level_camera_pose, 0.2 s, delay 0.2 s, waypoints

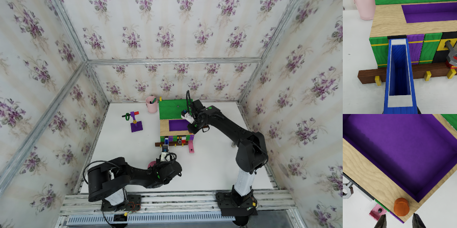R 129 739 488, -22 95 23, 71 -1 70, 32. L -28 802 362, 3 38 92, 100 -2 -2, 24. Camera 884, 0 77 64, 100 0 0
R532685372478595523571499570032 L493700341503538592600498498024

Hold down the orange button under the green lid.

R532685372478595524571499570000 L493703342500540592600502500000
